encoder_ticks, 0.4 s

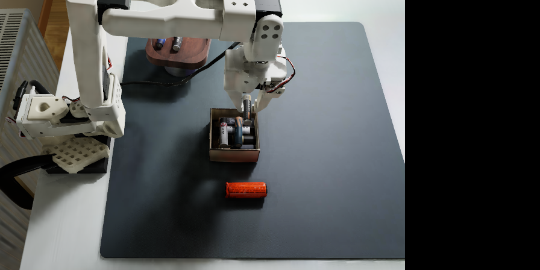R joints -1 11 -2 83 -1, 218 6 71, 0 2 -100, -100 5 0, 10. Camera 150 -281 476, 0 52 -85, 100 -1 0
2034,2174,2023,2995,2036,10

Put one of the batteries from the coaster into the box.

2068,2216,2029,2942,2076,3
